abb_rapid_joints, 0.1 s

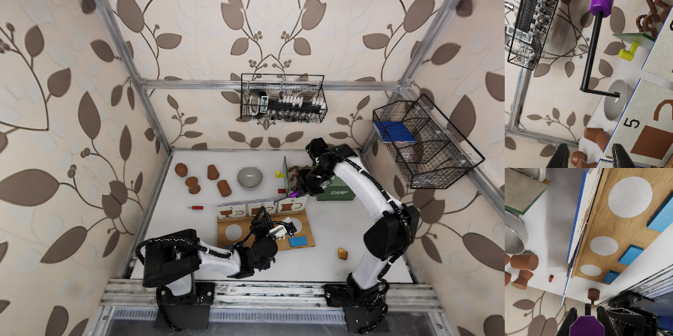R joints 21 103 102 -80 -24 91, 308 -108 217, -2 44 -90, -92 -36 -16, 16. L joints -75 91 33 49 -70 58, 240 19 189, 99 -8 -7, -9 -38 -92, 35. Camera -124 55 898, 63 1 -77, 1 -100 -1
T_ROB_R: MoveAbsJ [21.3,102.7,102.0,-80.4,-24.1,90.5], vmax, fine, tool0;
T_ROB_R: g_MoveTo 16.3;
T_ROB_L: MoveAbsJ [-75.4,91.3,33.1,48.7,-70.4,57.9], vmax, fine, tool0;
T_ROB_L: g_MoveTo 34.8;

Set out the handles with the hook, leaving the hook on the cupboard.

T_ROB_R: MoveAbsJ [22.4,105.7,109.3,-82.7,-21.2,83.6], vmax, fine, tool0;
T_ROB_R: g_MoveTo 0.0;
T_ROB_L: MoveAbsJ [-71.9,82.3,28.4,38.2,-66.0,45.1], vmax, fine, tool0;
T_ROB_L: g_MoveTo 35.6;
